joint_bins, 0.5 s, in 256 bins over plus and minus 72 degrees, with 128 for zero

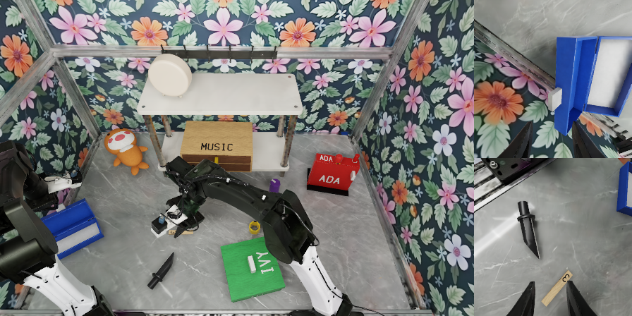R joints 52 128 116 -64 -33 -83, 230 137 126, -32 50 -81, 68 71 17, 33. L joints 36 102 88 -63 1 91, 315 525 144, 18 13 -98, -81 -55 -22, 42. Camera -130 -44 883, 64 -1 -76, 0 -100 1

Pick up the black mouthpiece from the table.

134 149 153 117 128 118 92 128 128 128 128 128 128 113
